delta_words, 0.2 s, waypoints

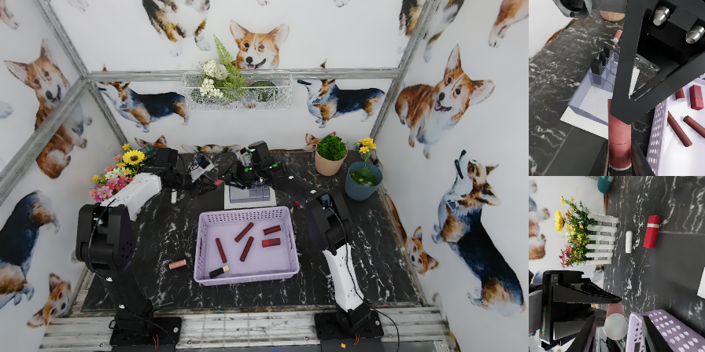R -145 712 573, -89 43 13, 45 89 12, 40. L -187 725 559, 78 55 29, 41 -9 -91, 18. Camera 889, 0 77 64, 100 0 0

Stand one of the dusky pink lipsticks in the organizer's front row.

R left 3 up 2 tipaway 0 open 1 L right 0 tipaway 0 close 14
